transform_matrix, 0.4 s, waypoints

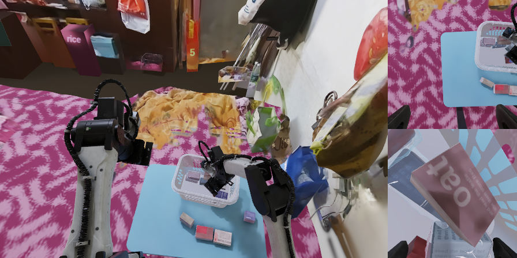R 400 -35 39, 15 1 -99, 75 -65 11, 91. L 277 269 403, 44 -2 -90, -3 -100 1, 94. Camera -81 64 934, 68 4 -73, 10 -99 3
right matrix: 0.640 0.754 0.150 0.400 0.761 -0.648 0.011 -0.035 0.106 0.107 -0.989 0.039; gripper: 0.091
left matrix: 0.895 -0.028 0.445 0.277 -0.022 -1.000 -0.020 0.269 0.445 0.008 -0.895 0.403; gripper: 0.094

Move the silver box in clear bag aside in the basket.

right matrix: 0.639 0.755 0.150 0.402 0.762 -0.647 0.011 -0.032 0.105 0.107 -0.989 0.043; gripper: 0.052
left matrix: 0.895 -0.029 0.445 0.277 -0.022 -1.000 -0.020 0.269 0.445 0.008 -0.895 0.403
